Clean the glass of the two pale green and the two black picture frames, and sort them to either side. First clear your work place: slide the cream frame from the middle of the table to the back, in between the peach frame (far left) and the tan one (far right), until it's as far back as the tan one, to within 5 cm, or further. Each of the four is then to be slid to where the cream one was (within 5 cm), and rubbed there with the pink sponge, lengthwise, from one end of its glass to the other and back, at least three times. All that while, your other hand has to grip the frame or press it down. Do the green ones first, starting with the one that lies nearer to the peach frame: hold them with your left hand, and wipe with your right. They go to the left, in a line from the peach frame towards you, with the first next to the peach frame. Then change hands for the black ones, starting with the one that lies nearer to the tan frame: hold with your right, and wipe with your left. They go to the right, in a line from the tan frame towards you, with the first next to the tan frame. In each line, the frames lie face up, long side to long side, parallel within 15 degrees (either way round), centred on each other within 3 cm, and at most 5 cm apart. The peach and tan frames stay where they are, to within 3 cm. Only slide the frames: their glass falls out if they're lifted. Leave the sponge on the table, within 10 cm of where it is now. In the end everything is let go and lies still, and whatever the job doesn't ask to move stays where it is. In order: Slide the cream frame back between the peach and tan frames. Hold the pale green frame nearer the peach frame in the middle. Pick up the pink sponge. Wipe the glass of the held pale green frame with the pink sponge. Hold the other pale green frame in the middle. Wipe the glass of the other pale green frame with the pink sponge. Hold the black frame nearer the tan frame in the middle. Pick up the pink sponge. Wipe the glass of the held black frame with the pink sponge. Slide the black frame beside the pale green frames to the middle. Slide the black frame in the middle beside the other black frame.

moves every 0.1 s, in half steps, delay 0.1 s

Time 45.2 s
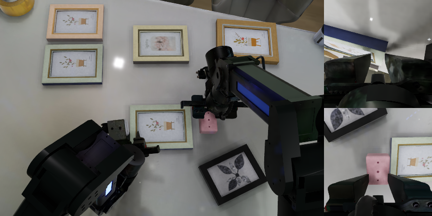C570 R534697318495600499400495498035 L487709310515562577404528496025

R421506501500506503490
R426510501498508504490
R431512500498508504490
R452510500500506503490
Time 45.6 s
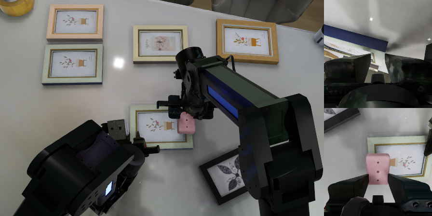C570 R519698318495600500400494500035 L487709310515562577404528496025

R463514501500506503490
R467518505500506503490
R463520503500506503490
R467516502
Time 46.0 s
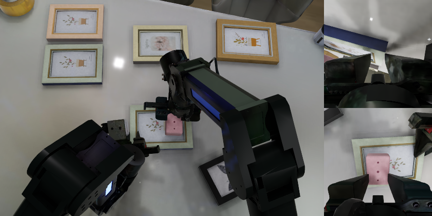C570 R512701317494600499400494502035 L487709310515562577404528496025

R480516504
R488518505
R493520504
R493518504
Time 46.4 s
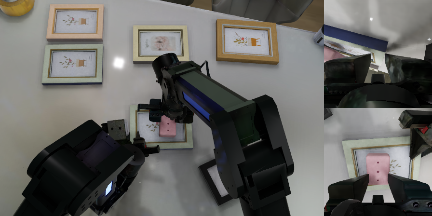C570 R509704317494600499400494503035 L487709310515562577404528496025

R493516507
R493518507
R494514505
R496510504
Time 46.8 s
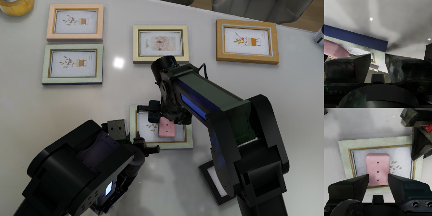C570 R508707317494600499400494503035 L487709310515562577404528496025

R496506504
R496504504
R496504504
R496504504
R496504504
R494504502
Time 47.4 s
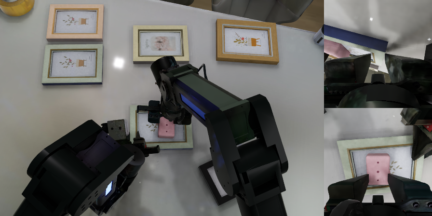C570 R508707317493600499400494503035 L487709310515562577404528496025

R497502503
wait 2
R488502505
R480504507
R460504503
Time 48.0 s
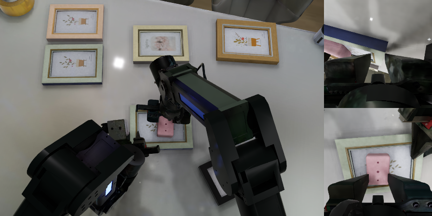C570 R507707318494600499400494504035 L487709310515562577404528496025

R442504498
R430504493
R426506486
R443508481494502502490
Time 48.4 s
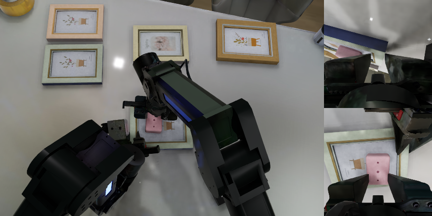C570 R498707320494600502400494503035 L487709310515562577404528496025

R461508481494502502490
R491506484494502505490
R509504484493500507490
R538504485493500507490
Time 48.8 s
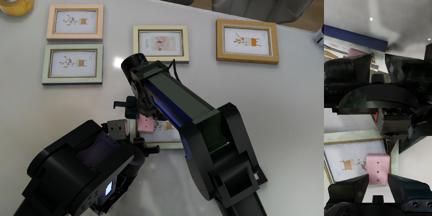C570 R494707320495600503400495504035 L487709310515562577404528496025

R565506485493498504490
R574506487493498498490
R587506492495498494490
R593506493496498493490
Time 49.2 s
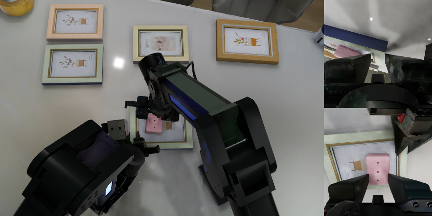C570 R501706320489599502401489505035 L487709310515562577404528496025

R587506492496500493490
R574506493498500491490
R561506491496498493490
R529506490496498493490
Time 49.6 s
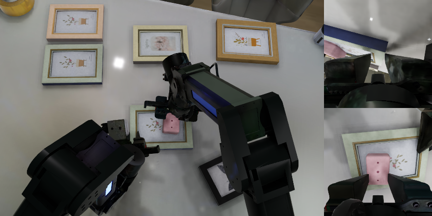C570 R512707320488599501401488505035 L487709310515562577404528496025

R505508490496500490490
R472508487496500490490
R444506485496500493490
R439504485
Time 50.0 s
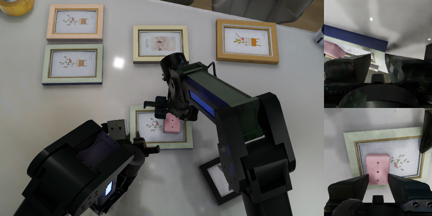C570 R511707321493600502400493504035 L487709310515562577404528496025

R430504482494500502490
R426506480493500501490
R435508481493500501490
R442508480494500502490
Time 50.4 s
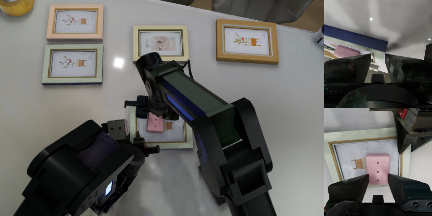C570 R499707321494600503400494504035 L487709310515562577404528496025

R453508480493500504490
R485506484493502504490
R508504485494500505490
R538504485494500505490
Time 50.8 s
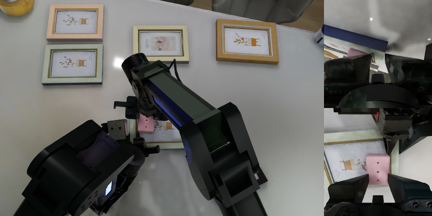C570 R494707320495600503400495504035 L487709310515562577404528496025

R563504487493498504490
R574506487493498498490
R587508492495500494490
R593506493496500493490
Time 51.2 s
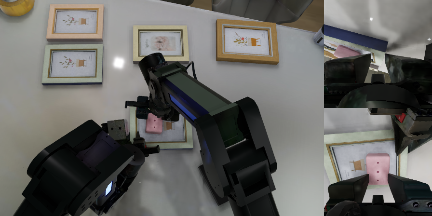C570 R501706320489599502401489504035 L487709310515562577404528496025

R587506492495500491490
R576506492496498490490
R563504490496498493490
R530506489496498493490
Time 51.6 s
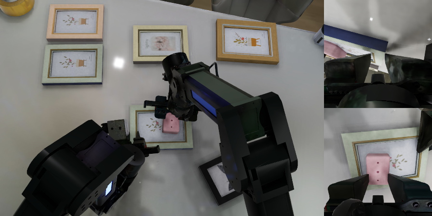C570 R512707320488599501401488505035 L487709310515562577404528496025

R503508489495500491490
R470508487496500490490
R442506482495500494490
R437504483
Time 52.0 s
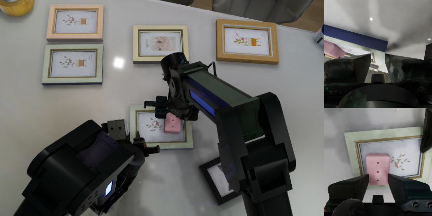C570 R511707321493600502400493504035 L487709310515562577404528496025

R430504482
R426506480494500502490
R435506481494500502490
R442508480494500502490
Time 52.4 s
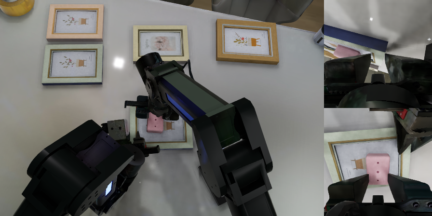C570 R499707320494600503400494504035 L487709310515562577404528496025

R453508480493500501490
R487506482493502501490
R508504485494500505490
R538504485493500507490
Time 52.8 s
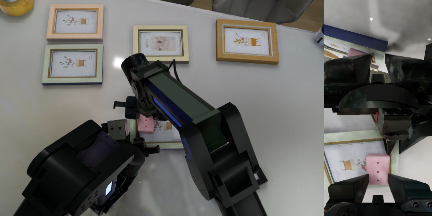C570 R494707320495600503400495504035 L487709310515562577404528496025

R565504485491498505490
R574506487493498498490
R587506492496500493490
R593506493496498493490
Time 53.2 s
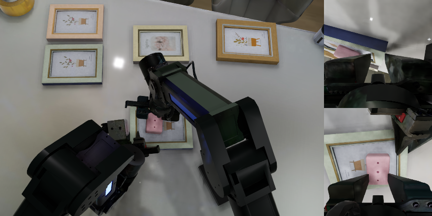C570 R501706320489599502401489504035 L487709310515562577404528496025

R587506492495498491490
R574506493495500491490
R560504489496498493490
R529504488496498493490
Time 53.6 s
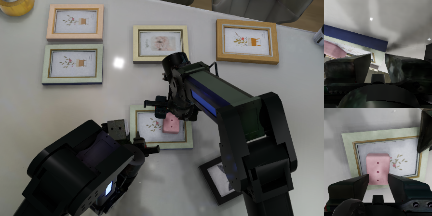C570 R512707320489599501401489504035 L487709310515562577404528496025

R505508488496500493490
R470506487496500490490
R441506485495500494490
R437504483
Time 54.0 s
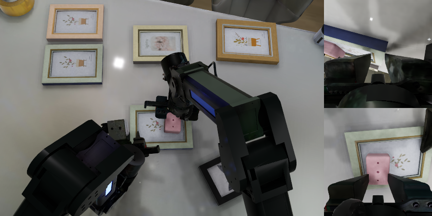C570 R511707321493600502400493504035 L487709310515562577404528496025

R429504480494500502490
R425506478494500502490
R435506481493500501490
R443506481494500502490
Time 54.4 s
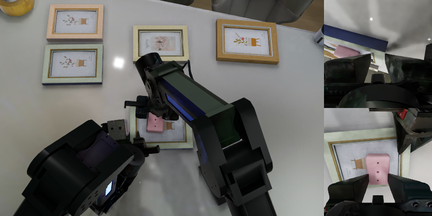C570 R499707320494600503400494504035 L487709310515562577404528496025

R456508480493502501490
R487506482491502502490
R509504484494500505490
R538504485493498507490
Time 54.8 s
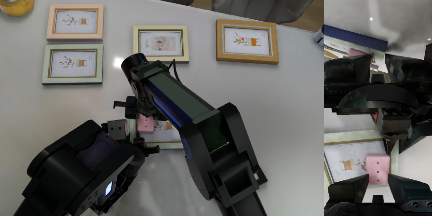C570 R494707320495600503400495505035 L487709310515562577404528496025

R565504485493498504490
R574506487493498498490
R588506491496500493490
R593506493496500493490
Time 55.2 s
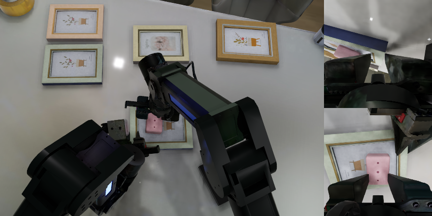C570 R501706320489599502401489504035 L487709310515562577404528496025

R587506492495498491490
R574506493495498491490
R560504489496498493490
R539488490496498493490
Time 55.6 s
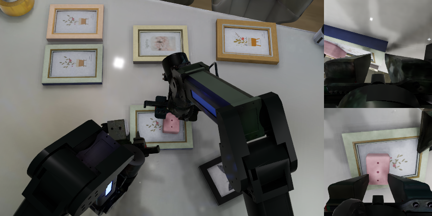C570 R512707320489599501401489504035 L487709310515562577404528496025

R523472490496500493490
R528446489496500493490
R536424489496500496490
R533446492
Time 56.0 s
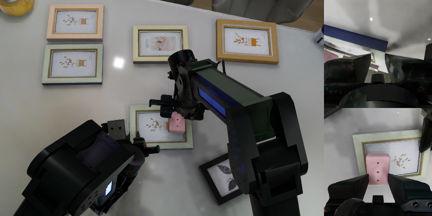C570 R516701320490600501401490504035 L487709310515562577404528496025

R523478490496498496490
R512498484493498495490
R509498486495498497490
R509498489
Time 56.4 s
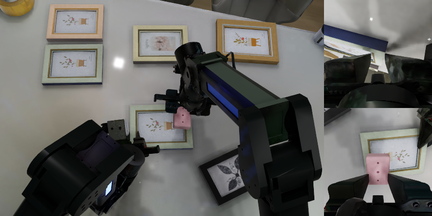C570 R518696320491600501401491505035 L487709310515562577404528496025

R509498489
R507498493
R506498495
R504498499
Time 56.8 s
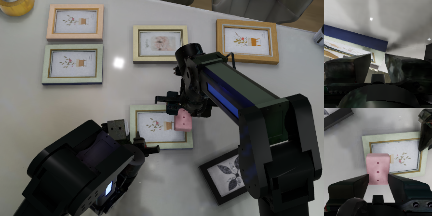C570 R519697319492600499400492504035 L487709310515562577404528496025

hold
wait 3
R494500484 L498492510501502501490
R489502470500498497490 L495484518504502502490
R482504462 L480482531507506502490
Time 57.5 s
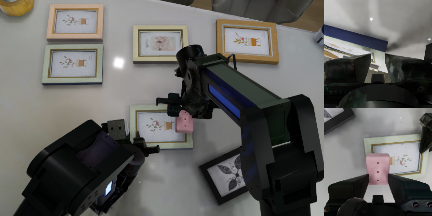C570 R519696317493600499400493504035 L487709310515562577404528496025

R481504463 L466480543508506501490
R484504464 L445482546508506501490
R485504465503500500490 L439482543508506501490
R482504465501498499490 L436482536510504499490
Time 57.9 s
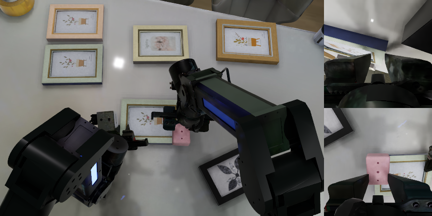C570 R517697308494600498400494502035 L478709315517563576404527500024

R482504465 L433484530510502499490
R482504462503500497490 L432484523508500501490
R485504462 L431484519508500501490
R484506464503500500490 L428484516508498501490
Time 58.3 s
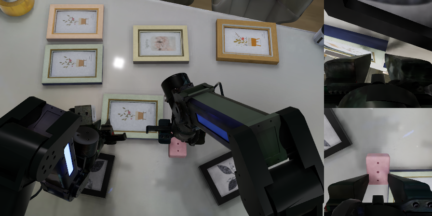C570 R514698300495600498400495501035 L465709318517562577404527500024

R484506464503500500490 L427484514508496501490
R484508464501500499490 L427486514508496501490
R482508465 L426486513507494502490
R485512465501500499490 L424486511507494502490
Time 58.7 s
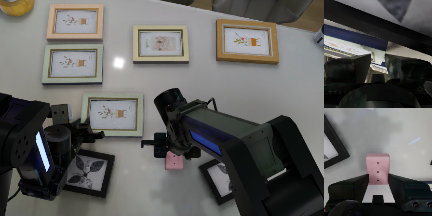C570 R512699293496600498400496499035 L451709319515561577404527498024

R485514465 L424486511507494502490
R485518468501498499490 L423486512508496503490
R487520474 L430486511507496505490
R491516484 L452486513505498503490
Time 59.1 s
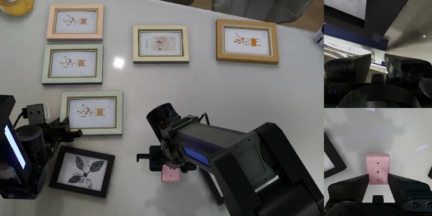C570 R510702286497600498400497498035 L436709319512561578404527494023

R496518490 L460486512
R496518493 L464488511
R496518493 L462488512
R498514494 L468488512504498504490
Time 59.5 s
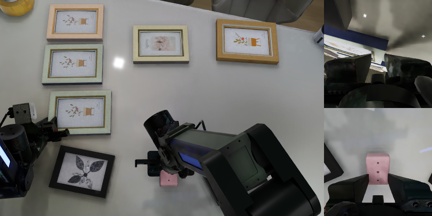C570 R509705284497600499400497498035 L429708320512561578404527494023

R499512496 L475488511
R497512497 L478490509501498504490
R497516497501500499490 L477492507
R499516499 L476492506500498503490
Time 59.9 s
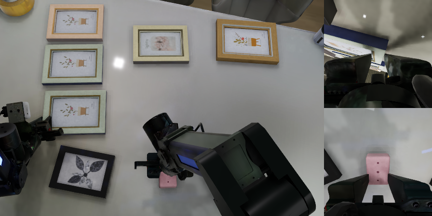C570 R509707283497600499400497497035 L426708320513562578404527494023

R499516499 L476494506
R500516497 L477494504500498503490
R499510499 L483494505
R499506499 L488494505
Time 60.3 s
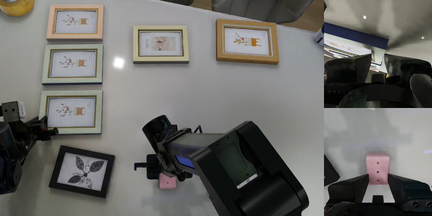C570 R509709283497600499400497497035 L423708320513563577404527494022

L491494505
L491494505
L491494505
L491494505
L491494505
L491494505
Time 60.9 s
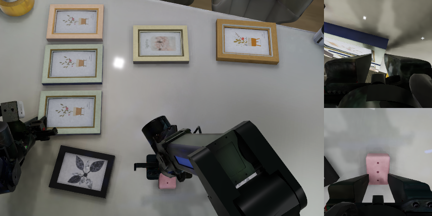C570 R508709283497600500400497497035 L423708320513563577404527494022

L494496505
L496496504
L497496503
L498496504
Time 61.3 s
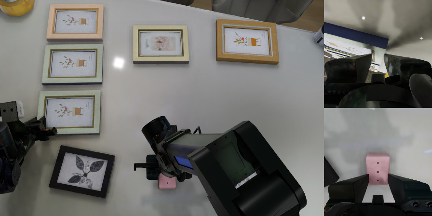C570 R508710283497600500400497498035 L422708320512563576404526493022

L498496504
L500498503
L501498501
L503498503
